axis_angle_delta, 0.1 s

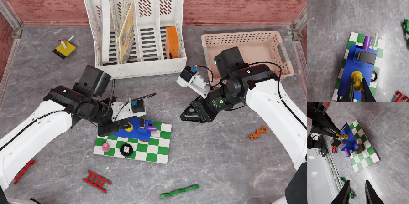R 288 -91 166, -9 69 -72, 69 -48 -54, 25. L 272 83 126, 5 -53 -84, -99 -13 2, 12. Camera 12 -6 847, 42 1 -91, 2 -100 -1

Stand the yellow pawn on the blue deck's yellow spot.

right position: 0.0 0.0 0.0; rotation: -0.68 -0.49 -0.55 0.1; gripper: 2.5
left position: 0.2 0.0 -1.0; rotation: 0.65 -0.02 0.76 0.4; gripper: 0.0
